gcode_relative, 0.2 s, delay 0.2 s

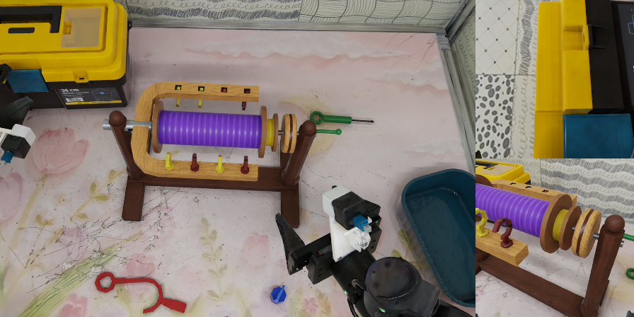R 209 -144 233, 86 43 -26, 44 -90 0, 88. L 454 347 162, 78 -63 -2, -4 -1 -100, 88. Camera -3 -11 843, 43 -4 -90, -1 -100 4

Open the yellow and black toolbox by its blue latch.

T2 G91 G1 X-0.4 Y1.4 Z0.0 A0.0 B-0.4 C0.4 S87.8
